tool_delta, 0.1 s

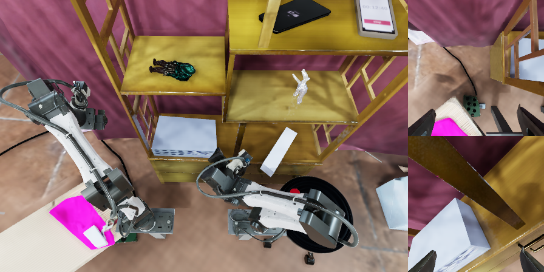R 82 866 395, 10 42 90, 69 62 -37, 91. L -389 672 444, 1 87 49, 100 0 -3, 92. Camera 983, -1 87 49, 100 1 0

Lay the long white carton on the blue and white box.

R512526500492497494495 L500500500500500500500
